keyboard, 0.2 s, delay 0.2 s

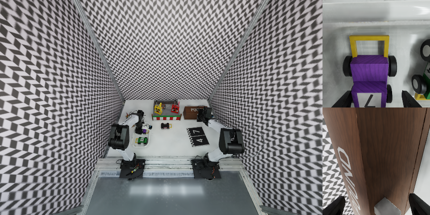R 381 783 548, 0 65 76, -1 76 -65, 81. L -210 847 394, -1 100 -2, -3 -2 -100, 64. Camera 896, -1 77 63, 100 1 0

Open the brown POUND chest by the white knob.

R> r21 w2 x1 L> s1 x1
